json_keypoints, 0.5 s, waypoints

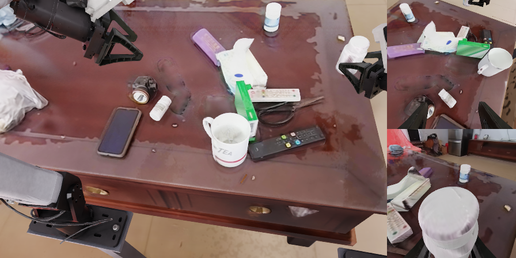R 432 -235 100, 69 68 -23, 70 -71 2, 45. L 292 219 229, 32 -67 -67, -88 -47 4, 63. Camera -109 -10 554, 55 18 -81, 19 -98 -9
{"right": {"points": [349.0, -317.1, 126.9, 409.5, -212.2, 99.1, 455.1, -258.1, 100.2]}, "left": {"points": [253.1, 299.7, 309.0, 255.3, 199.6, 230.9, 328.8, 238.5, 227.5]}}

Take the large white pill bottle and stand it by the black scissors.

{"right": {"points": [363.7, -337.1, 71.3, 440.6, -246.6, 41.5, 470.2, -285.0, 40.8]}, "left": {"points": [217.4, 362.8, 304.7, 243.2, 270.4, 221.4, 305.0, 326.5, 220.0]}}
